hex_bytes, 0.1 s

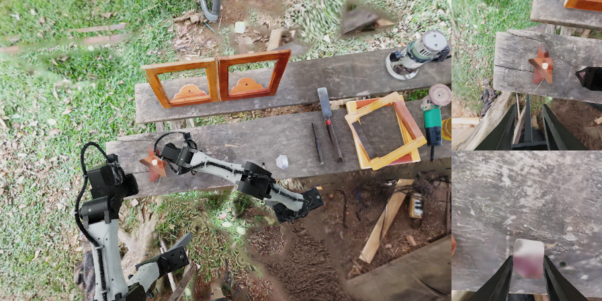R -139 1061 155, -2 99 16, 98 -1 20, 46. L -349 877 55, -10 93 36, 96 1 26, 39. Camera 1093, 0 98 18, 100 0 0

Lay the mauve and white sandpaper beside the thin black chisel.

80080080080080080094980080080080080080094F
